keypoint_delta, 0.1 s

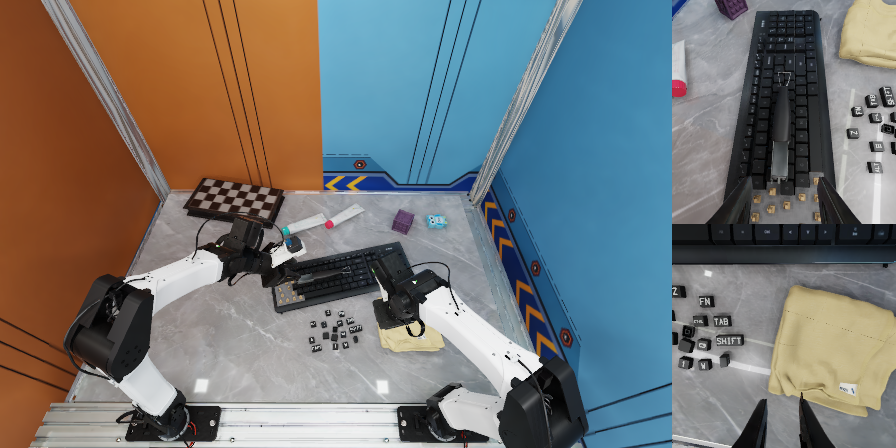R 137 772 339, -5 97 24, 97 -1 24, 24. L -110 766 471, 70 67 24, 26 7 -96, 48. Camera 885, 0 77 64, 100 0 0

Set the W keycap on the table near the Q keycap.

R500500500504500501496500499 L492490493504497496503495505
